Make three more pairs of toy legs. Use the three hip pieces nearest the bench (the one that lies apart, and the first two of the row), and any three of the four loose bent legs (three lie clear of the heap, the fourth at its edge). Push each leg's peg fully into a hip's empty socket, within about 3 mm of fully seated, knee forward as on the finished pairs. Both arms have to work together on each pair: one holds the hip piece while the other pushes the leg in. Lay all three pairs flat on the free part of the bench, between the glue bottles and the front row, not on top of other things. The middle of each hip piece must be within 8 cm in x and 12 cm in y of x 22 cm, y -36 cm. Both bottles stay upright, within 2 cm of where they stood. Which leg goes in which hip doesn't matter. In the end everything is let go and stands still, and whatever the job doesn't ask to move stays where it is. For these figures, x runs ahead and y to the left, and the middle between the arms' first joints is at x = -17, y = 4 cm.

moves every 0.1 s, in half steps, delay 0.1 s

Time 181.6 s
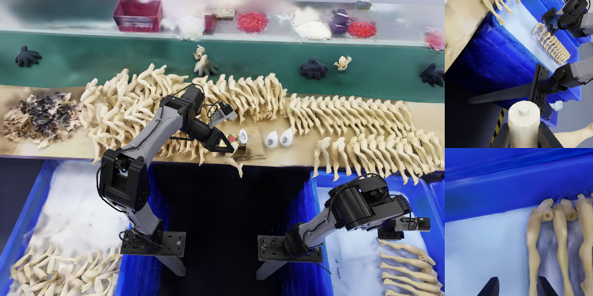C559 R659734310577562487479505402035 L512682360582554479526433431023

R524516502504498498500
R528506504504498496500
R531502506506498496500
R531500506506498496500
R528502504504498496500
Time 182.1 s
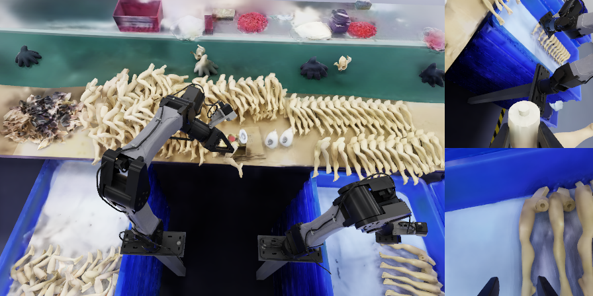C559 R659740308574566485477503403035 L512682360582554479526433431023

R526506504504498496500
R525502506504498496500
R525496506505496494500
R525488508505496492500
R525488508505496492500
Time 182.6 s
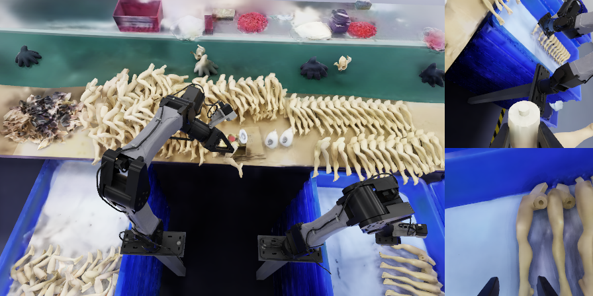C559 R659742307573567484477502403035 L512682360582554479526433431023

R523490510505496494500
R523490510505496494500
R521492508505496494500
R513494507
R506498503
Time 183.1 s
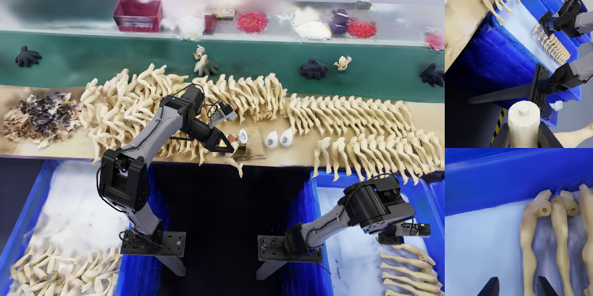C559 R662741308575565486478504403035 L512682360582554479526433431023

hold
hold
hold
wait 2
R505520492498504504500
R513538485497506510500
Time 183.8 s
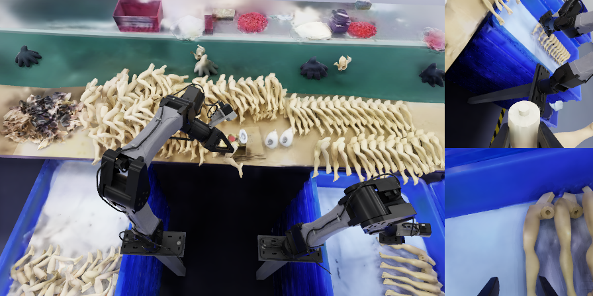C559 R663741308575565487479505402035 L512682360582554479526433431023

R516554481497508512500
R514558477495508512500
R505542484497506510500
R501536488497504508500
R501530490497504506500
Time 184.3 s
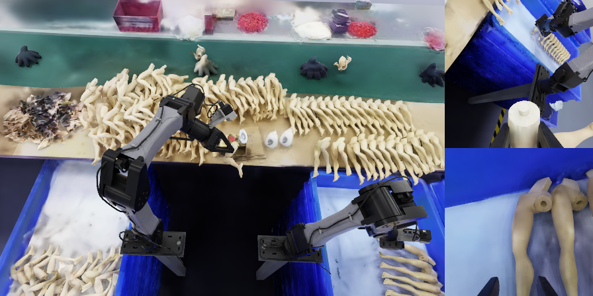C559 R666751305570570483475502403035 L512682360582554479526433431023

R501526492497504506500
R497528492497502508500
R496524494497502506500
R494526495497502508500
R492522495497502506500
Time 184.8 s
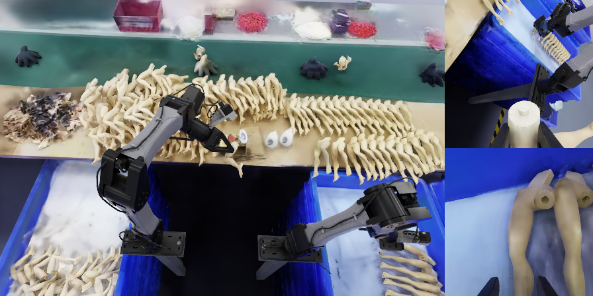C559 R667755305567572482474500403035 L512682360582554479526433431023

R492518497498502506500
R492518497498502506500
R492522497497502506500
R492526495497502508500
R490522495497502506500
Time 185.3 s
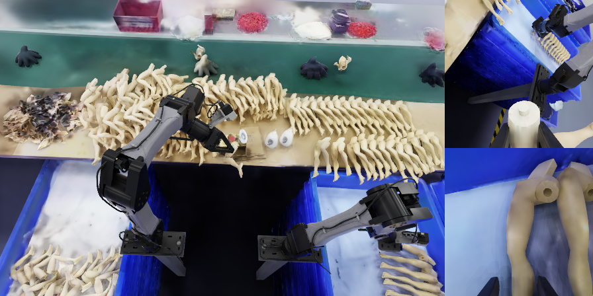C559 R667758305566573482474499403035 L512682360582554479526433431023

R492514497
R492508497
R492506497
R492506497
R494506497
R494504497
R494504497
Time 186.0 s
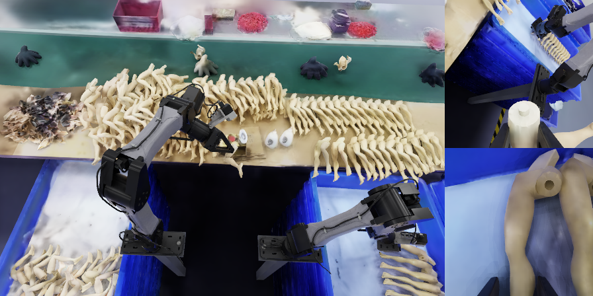C559 R667760305565574482474499403035 L512682360582554479526433431023

R494502497
R494502495
R494502495
R496502496
R496502496
R496502498
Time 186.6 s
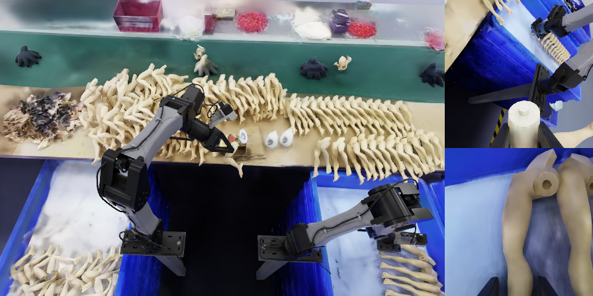C559 R667760304565574481473498404035 L512682360582554479526433431023

R494504498
R496504500
R494504498
R496504500
R496504498
R496504500
R496504500
R496504500
R496502498
R496502498
R496504500
R496504500
R496502500500500502465
R496502498500500502465
R496502500500500502479
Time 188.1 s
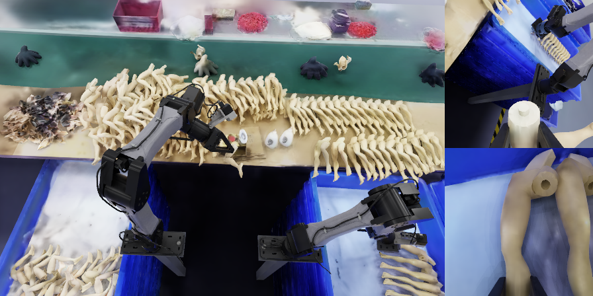C559 R666760304564574480473498404021 L512682360582554479526433431023

R496502500500500502479
R496502500500500502479
R496502498
hold
hold
R496502500
R496502500
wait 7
R497500508500498502490 L506492475499488508490
R497498516500496500490 L510486451497476516490
R498498522500494500490 L511474435499464518490
R498498530502492500490 L507458441505452516490
R497492536502490498490 L503458464504442506490
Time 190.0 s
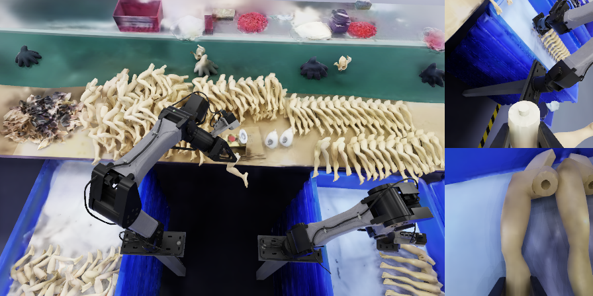C559 R666760304564574480473497404021 L514680350580558482535432436023

R497486540504488498490 L502466478500436500490
R494460547505484494490 L500468494497438492490
R494432547505482490490 L500464504497442486490
R500414546507484485490 L501462514499448484490
R520392549503480482490 L501460514501454482490
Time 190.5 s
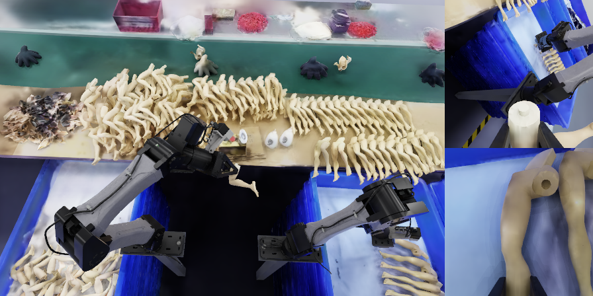C559 R661758308563576482478494403021 L513675339582558502551429451023

R530382552499476482490 L499458514500458480490
R528382552493472487490 L497458512502460476490
R528404544493474489490 L497462516504466480490
R526402542491474489490 L497458516504468478490
R524392544491472489490 L497454516502468474490
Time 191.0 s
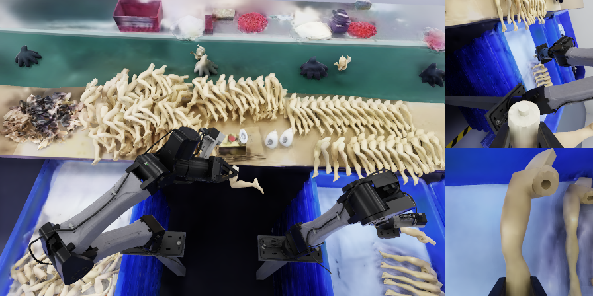C559 R659744314565575486489491401021 L513672335585551514553422466023

R522374550489468487490 L495454510502468472490
R530382548493472483490 L497456512504472474490
R522390552493470483490 L495450514504472472490
R509398557489468485490 L493450517502470470490
R499392566489464483490 L491448511499468466490
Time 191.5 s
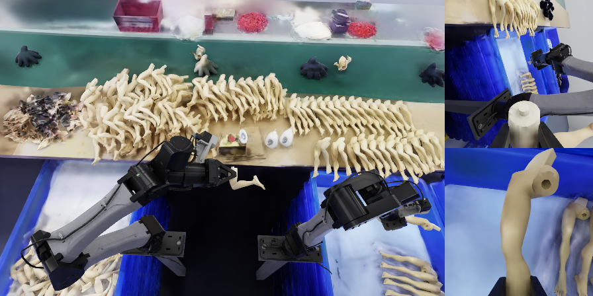C559 R657731319565575489504483402021 L512669332588543520547415477023

R500384578490460477490 L489442509499468462490
R501388580490460473490 L487438509497468458490
R502400574490464473490 L485440515497470458490
R498406574490464473490 L485438515494470456490
R494404575492464471490 L483438513492472456490
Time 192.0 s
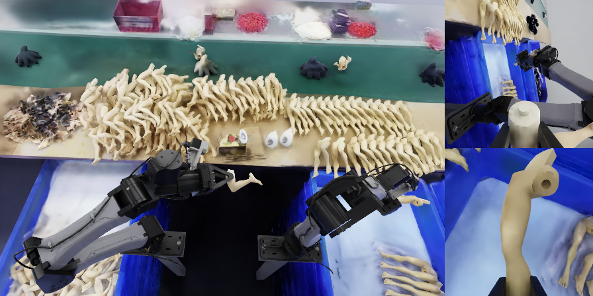C559 R649722331567574499527474407021 L510665329591531527535407489023

R496404573495468468490 L483438511494474456490
R490402571495466468490 L481436512492474454490
R484404570495466468490 L479434512490476453490
R483412564496468470490 L479436512490476455490
R475412564498468470490 L481446518495480466490
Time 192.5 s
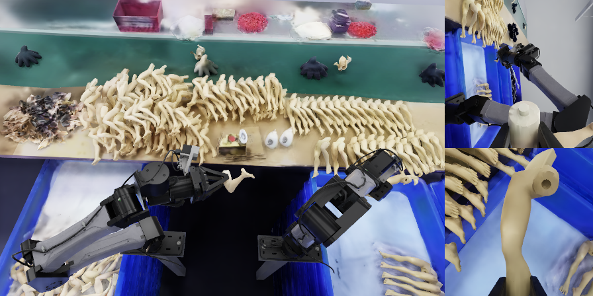C559 R641714343571570510546465418021 L507661326594516531516401501023

R469416563496466470490 L486452519502482474490
R471420557498470472490 L488456523506484479490
R466422553498468470490 L490458521509484481490
R460424551498466470490 L488460521509484483490
R464428547500470472490 L488460519509486483490
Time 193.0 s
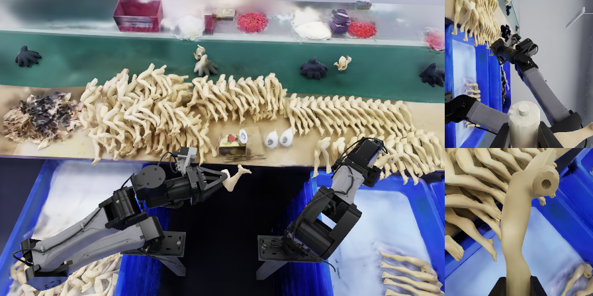C559 R632706353573565522559456433021 L507659326594511533510401506023

R458426546500468472490 L489464515509488485490
R451428544500466472490 L493474511507492489490
R455432540500470474490 L497484506503496494490
R451430536502468472490 L500494504
R447430534502468472490
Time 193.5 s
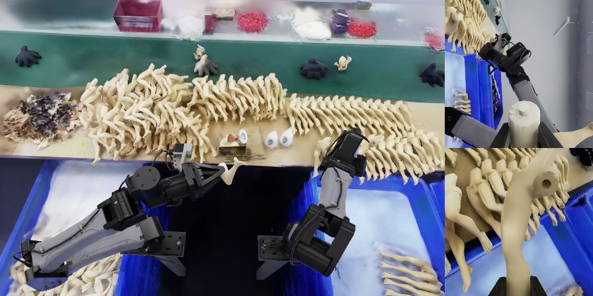C559 R620700360572560535568447450021 L505654328592503539503400502023

R454434530502472474490
R448430530504468472490 L502504500
R444432527504466472490 L502506500
R452436524506472473490 L502504500
R448432522508470473490 L502504500
